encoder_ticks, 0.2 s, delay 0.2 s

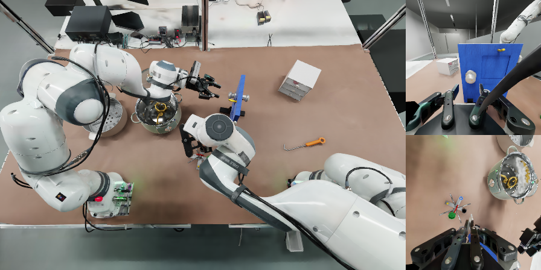R joints -24 -41 93 -125 40 134 -58, 192 31 230, 24 14 -96, 92 27 27, 6. L joints -37 34 0 -104 -97 119 136, 463 -57 205, -20 -94 -28, -98 21 0, 56. Camera -51 22 935, 35 1 -94, 0 -100 -1
1770,1584,3105,622,2506,3578,1388,6,1631,2435,2045,867,940,3402,3598,56

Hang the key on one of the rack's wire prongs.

1728,1616,3132,674,2507,3557,1348,0,1631,2435,2045,867,940,3401,3598,56
